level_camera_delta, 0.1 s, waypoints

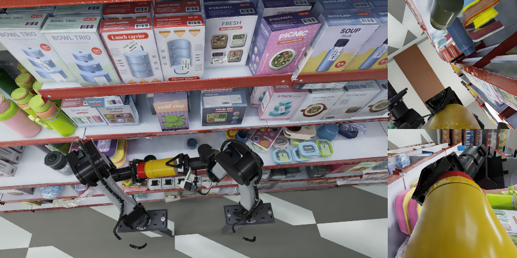R -119 902 323, -98 17 -6, -17 -99 0, 81. L -233 956 338, 89 30 34, -15 -52 84, 67. Camera 1181, -2 87 50, 100 2 0

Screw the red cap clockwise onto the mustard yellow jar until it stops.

R486501492459505496479 L514497490495503496486
